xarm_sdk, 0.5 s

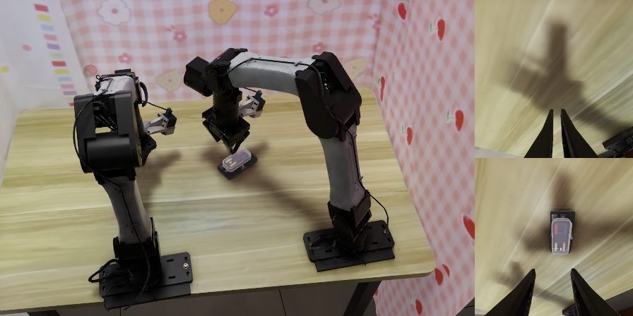R 270 7 90, 2 2 -100, -86 -51 -2, 52. L 281 222 58, -1 0 -100, -87 -50 1, 13. Camera -480 116 980, 61 -11 -78, -18 -98 0
right.set_servo_cartesian([270.4, 7.3, 89.5, -178.6, 0.6, -59.0])
right.set_gripper_position(471)
left.set_servo_cartesian([280.9, 222.1, 58.2, 179.6, 0.1, -60.1])
left.set_gripper_position(113)

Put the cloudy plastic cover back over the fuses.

right.set_servo_cartesian([259.2, 1.4, 97.9, -181.5, 0.3, -59.7])
right.set_gripper_position(480)
left.set_servo_cartesian([280.8, 222.0, 58.1, 179.6, 0.1, -60.0])
left.set_gripper_position(110)
